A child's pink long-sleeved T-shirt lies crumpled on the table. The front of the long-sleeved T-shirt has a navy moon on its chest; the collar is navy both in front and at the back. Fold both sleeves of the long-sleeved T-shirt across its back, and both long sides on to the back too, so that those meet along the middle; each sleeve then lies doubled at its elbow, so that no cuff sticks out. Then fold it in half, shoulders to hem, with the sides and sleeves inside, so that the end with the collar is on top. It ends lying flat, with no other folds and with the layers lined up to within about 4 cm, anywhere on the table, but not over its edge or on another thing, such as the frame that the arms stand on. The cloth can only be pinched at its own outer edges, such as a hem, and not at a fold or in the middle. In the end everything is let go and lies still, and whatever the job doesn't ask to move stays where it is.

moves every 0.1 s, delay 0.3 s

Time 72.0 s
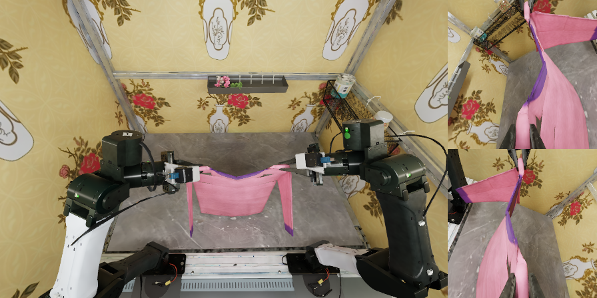C550 R533606319410539520498451587011 L480606317585538537506563423012

hold
hold
hold
hold
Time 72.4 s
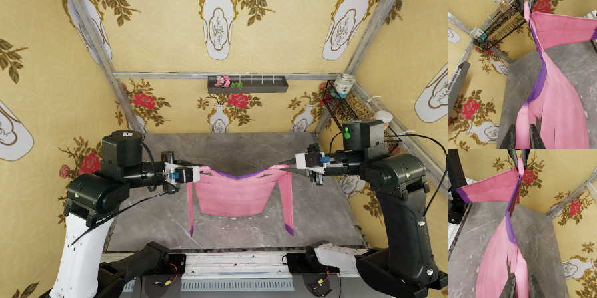C550 R533606319410539520498451587011 L480606317585538537506563423012

hold
hold
hold
hold
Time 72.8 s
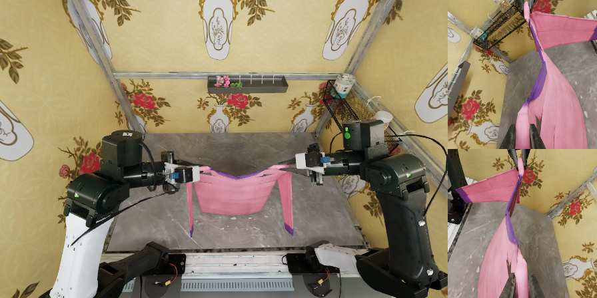C550 R533606319410539520498451587011 L480606317585538537506563423012

hold
hold
hold
hold
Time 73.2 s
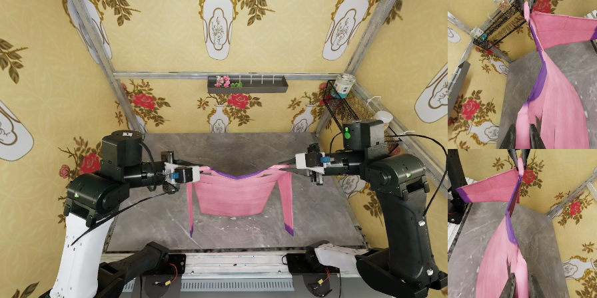C550 R533606319410539520498451587011 L480606317585538537506563423012

hold
hold
hold
hold
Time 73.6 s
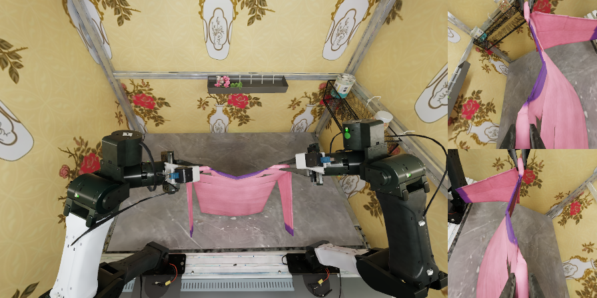C550 R533606319410539520498451587011 L480606317585538537506563423012

hold
hold
hold
hold
hold
